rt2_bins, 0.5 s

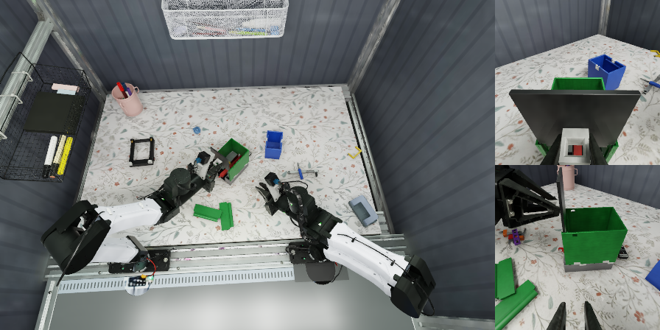R 196 -114 134, 67 65 -35, 69 -72 0, 17. L 285 32 145, 73 -63 -26, -66 -75 -1, 22. Camera -146 -48 965, 46 -3 -89, -5 -100 0

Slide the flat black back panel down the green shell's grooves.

0 128 128 128 128 128 128 208 128 128 128 128 128 129 223
